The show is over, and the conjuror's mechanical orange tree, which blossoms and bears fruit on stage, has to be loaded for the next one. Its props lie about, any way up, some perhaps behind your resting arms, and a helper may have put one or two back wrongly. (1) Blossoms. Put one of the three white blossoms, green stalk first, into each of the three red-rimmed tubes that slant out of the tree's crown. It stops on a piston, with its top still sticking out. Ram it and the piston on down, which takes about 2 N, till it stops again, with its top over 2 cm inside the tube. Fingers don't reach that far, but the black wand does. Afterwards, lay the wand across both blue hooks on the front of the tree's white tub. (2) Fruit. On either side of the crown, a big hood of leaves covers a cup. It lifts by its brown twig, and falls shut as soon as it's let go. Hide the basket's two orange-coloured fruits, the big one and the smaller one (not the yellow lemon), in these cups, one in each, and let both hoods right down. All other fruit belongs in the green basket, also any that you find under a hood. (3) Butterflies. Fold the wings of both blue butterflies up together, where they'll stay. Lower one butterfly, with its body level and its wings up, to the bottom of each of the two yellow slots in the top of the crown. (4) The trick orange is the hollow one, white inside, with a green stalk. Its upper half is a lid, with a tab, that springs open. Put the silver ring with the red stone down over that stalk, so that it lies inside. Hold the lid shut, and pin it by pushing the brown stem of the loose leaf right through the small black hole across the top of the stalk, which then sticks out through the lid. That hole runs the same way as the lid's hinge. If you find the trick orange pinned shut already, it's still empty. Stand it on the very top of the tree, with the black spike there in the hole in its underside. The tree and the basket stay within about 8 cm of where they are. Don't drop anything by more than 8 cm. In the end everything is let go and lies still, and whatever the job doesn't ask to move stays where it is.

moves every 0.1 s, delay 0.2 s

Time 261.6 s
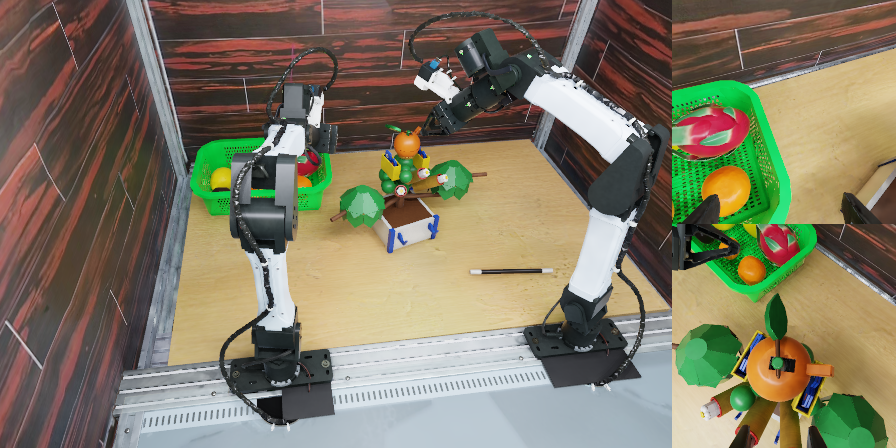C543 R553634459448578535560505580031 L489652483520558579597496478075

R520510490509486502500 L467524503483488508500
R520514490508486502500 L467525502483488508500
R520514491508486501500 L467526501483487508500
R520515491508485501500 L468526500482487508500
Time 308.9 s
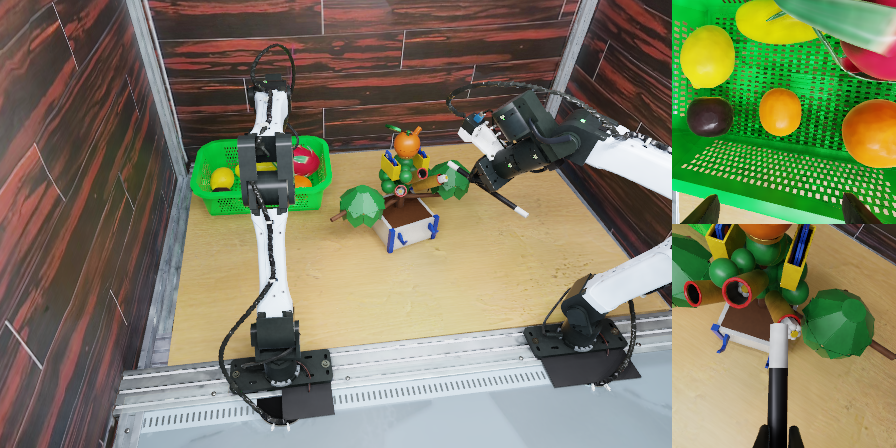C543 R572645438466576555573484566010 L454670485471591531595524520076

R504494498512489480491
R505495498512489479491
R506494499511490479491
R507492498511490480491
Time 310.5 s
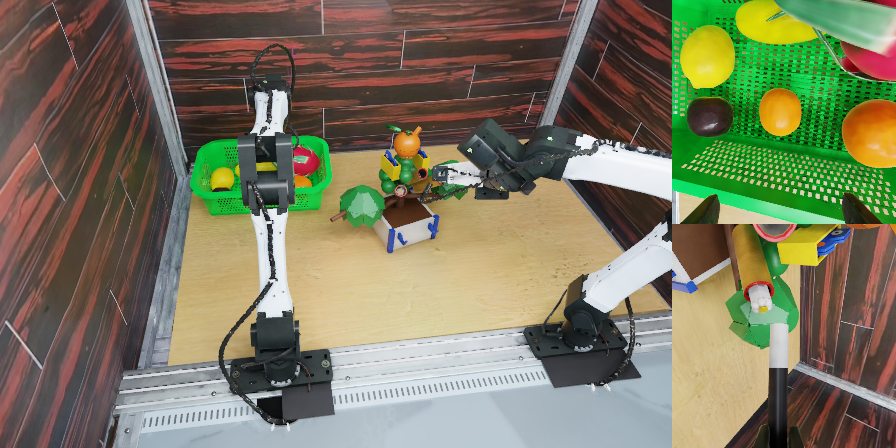C543 R577645442504556583492418556010 L454670485471591531595524520076

R504492501511491478491
R503489501512491479491
R504488502512491479491
R503488503512491480491
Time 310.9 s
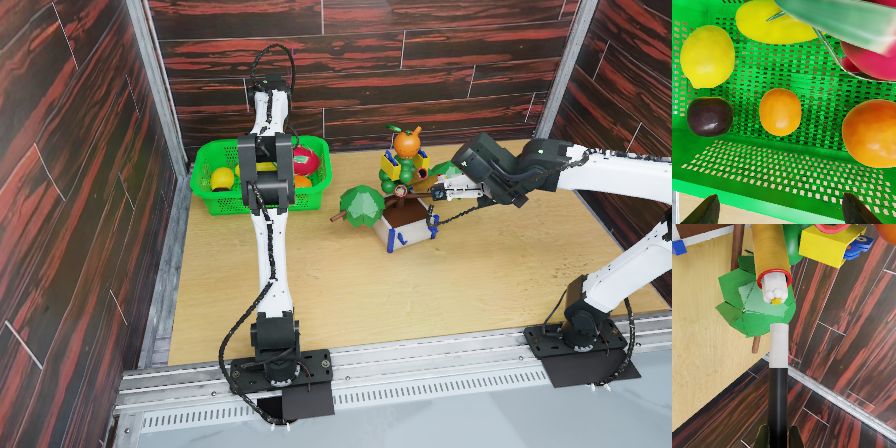C543 R577646444509546589466418546010 L454670485471591531595524520076

R501488504512491480491
R497490503509493486491
R494490503507495493491
R492491503504497499491
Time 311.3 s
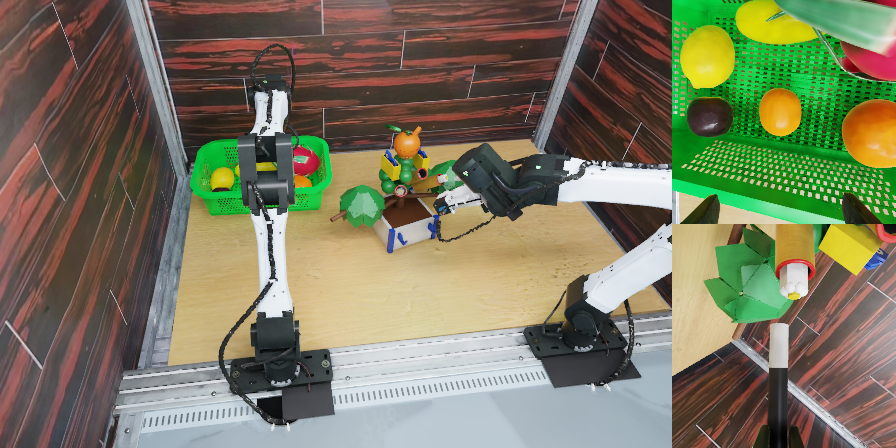C543 R578647446511534593444425534010 L454670485471591531595524520076

R492494502503498501491
R495497501
R497498499
R499497498
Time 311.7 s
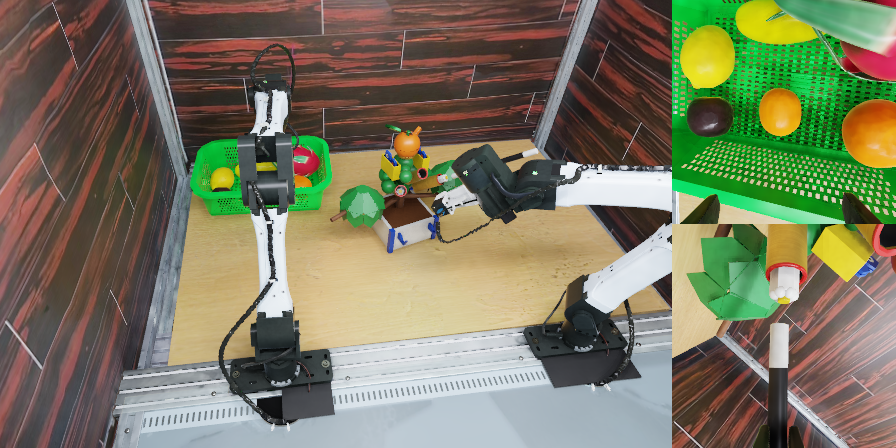C543 R576645447510530595441425530010 L454670485471591531595524520076

R499496498
R500497498
R500497498
R500497498
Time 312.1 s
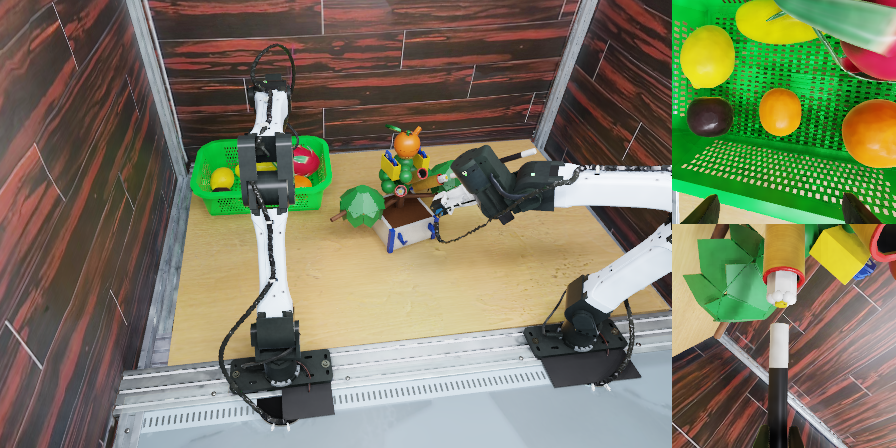C543 R576645447509530595441425529010 L454670485471591531595524520076

R500497497
R500498497
R500498497
R500498497
R500498497
R500498497
R500498498
R500498498
R500498498
R500498498
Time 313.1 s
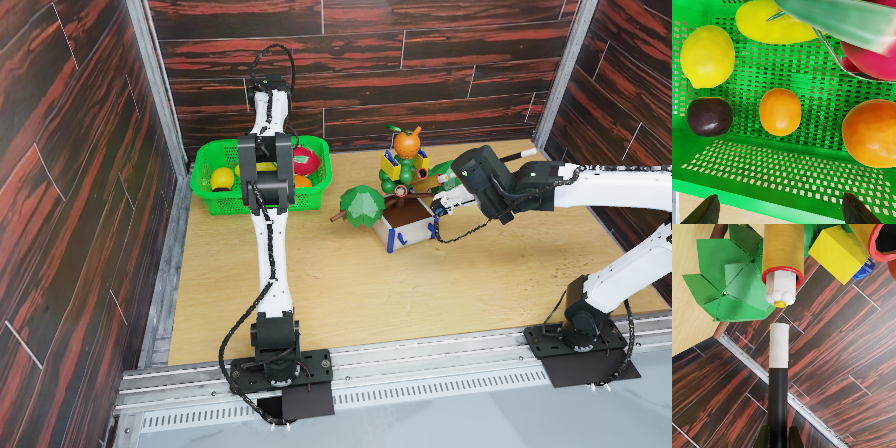C543 R576645447509530595441425529010 L454670485471591531595524520076

R500498498
R500498498
R500498498
R500498498
R500497499
R499497499
R499498499
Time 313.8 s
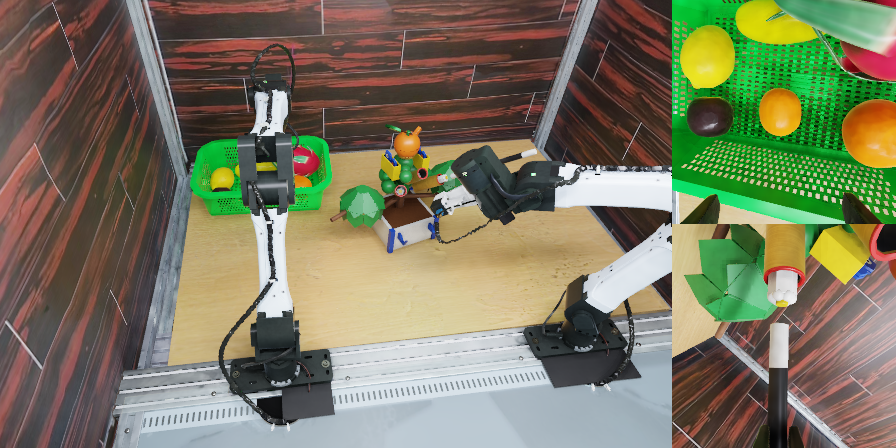C543 R576645447509530595441425529010 L454670485471591531595524520076

R499498500
R496500501
R494502503
R492504504
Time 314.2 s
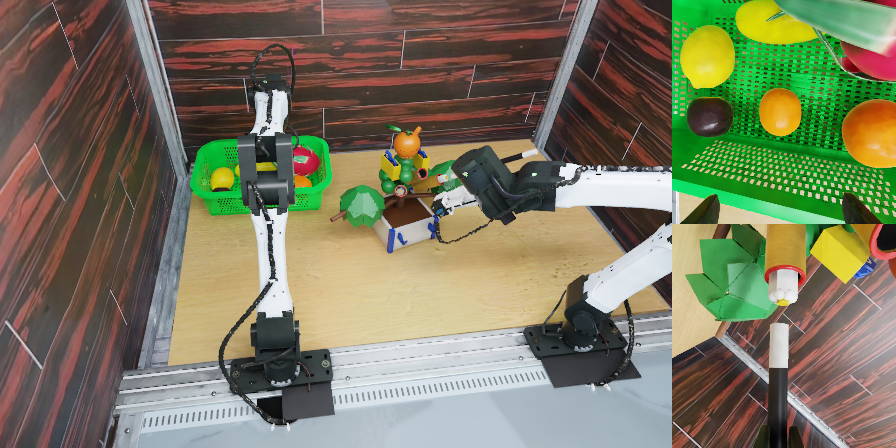C543 R576645447509530595441425530010 L454670485471591531595524520076

R490506506
R491506505
R491506505
R492507506
R492507506
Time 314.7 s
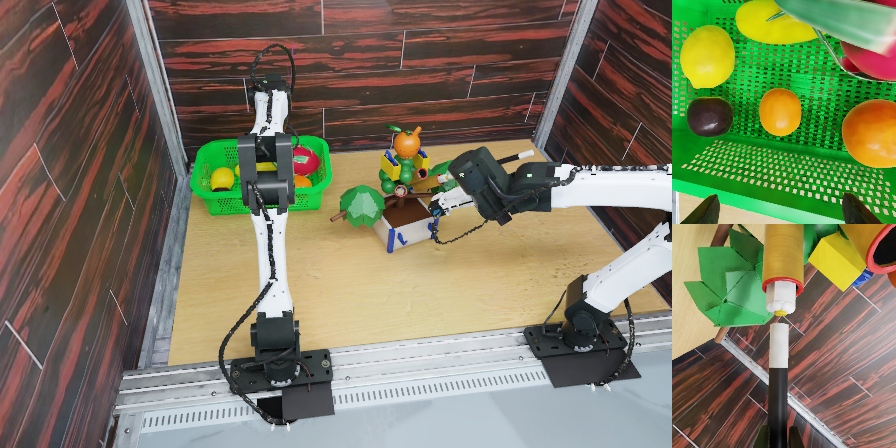C543 R575646447509530595442424529010 L454670485471591531595524520076

R492508506
R492509506
R493509505
R494509505
